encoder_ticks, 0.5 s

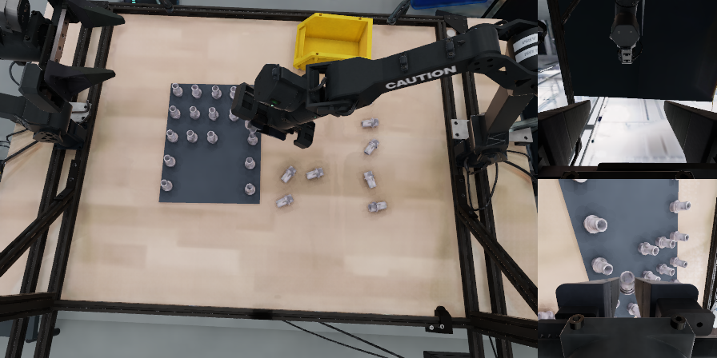R joints 1 110 77 -20 5 98, 10 33 95, 9 59 -80, 12 79 60, 15. L joints 0 25 44 -20 0 1, 0 223 362, 0 -100 -4, 100 0 1, 80. Camera -296 -3 768, 28 0 -96, 4 -100 1
2060,3296,2919,1822,2110,3158,15,2048,2338,2544,1815,2043,2056,80

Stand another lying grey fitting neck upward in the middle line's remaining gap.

2026,3352,2991,1791,2019,3371,0,2048,2338,2544,1815,2043,2056,80
